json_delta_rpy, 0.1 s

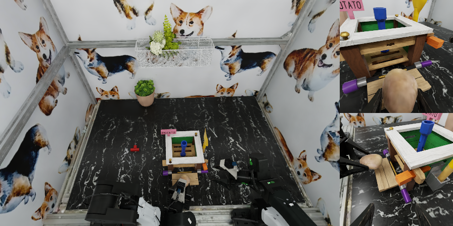R 162 -148 108, 31 85 -42, 94 -35 -2, 61. L 131 4 77, 91 -34 -24, -35 -94 2, 48. Camera -130 61 891, 64 -1 -76, -3 -100 -1

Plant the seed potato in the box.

{"left": {"position": {"x": 2.4, "y": -0.6, "z": -1.2}, "rotation": {"roll": -0.1, "pitch": 0.2, "yaw": 0.1}, "grip": 0.04}}
